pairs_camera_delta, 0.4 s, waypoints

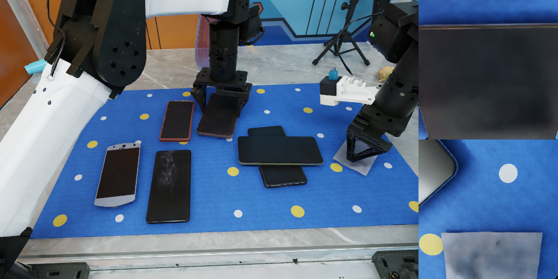R 290 3 480, -8 65 75, 65 -54 53, 93. L 28 -71 601, 0 74 67, 97 15 -17, 82. Camera 392, -3 -72 -70

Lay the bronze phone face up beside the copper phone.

R: position x=+0 y=+0 z=+0 grip=+1 | L: position x=-1 y=-3 z=+6 rotation rx=+1.7 ry=+0.8 rz=-0.2 grip=-11
